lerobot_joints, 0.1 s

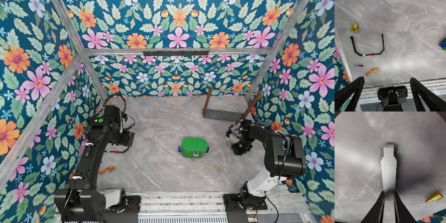R joints -10 97 51 -44 0 -39, 260 -354 14, -2 -2 -100, 48 -88 1, 19. L joints 0 73 73 -75 3 9, 251 294 206, 25 -5 -97, -17 -98 0, 92. Camera -114 71 888, 63 0 -78, -2 -100 -1
{"right_j1.pos": -10.3, "right_j2.pos": 96.8, "right_j3.pos": 51.0, "right_j4.pos": -44.1, "right_j5.pos": 0.0, "right_j6.pos": -38.5, "right_grip.pos": 20, "left_j1.pos": -0.3, "left_j2.pos": 72.8, "left_j3.pos": 72.6, "left_j4.pos": -74.8, "left_j5.pos": 2.7, "left_j6.pos": 8.7, "left_grip.pos": 98}

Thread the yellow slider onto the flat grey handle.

{"right_j1.pos": -10.2, "right_j2.pos": 96.3, "right_j3.pos": 51.2, "right_j4.pos": -44.7, "right_j5.pos": -0.1, "right_j6.pos": -38.5, "right_grip.pos": 0, "left_j1.pos": 0.0, "left_j2.pos": 73.0, "left_j3.pos": 72.4, "left_j4.pos": -74.3, "left_j5.pos": 2.8, "left_j6.pos": 9.3, "left_grip.pos": 98}
